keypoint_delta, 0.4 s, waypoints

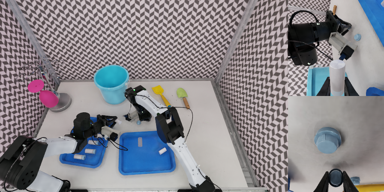R 14 857 535, 31 95 5, -18 1 98, 24. L -164 759 466, 72 32 62, -14 94 -32, 22. Camera 881, -1 77 64, 100 1 0

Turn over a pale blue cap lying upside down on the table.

R501502497507498486503498517 L500500500500496502499505499
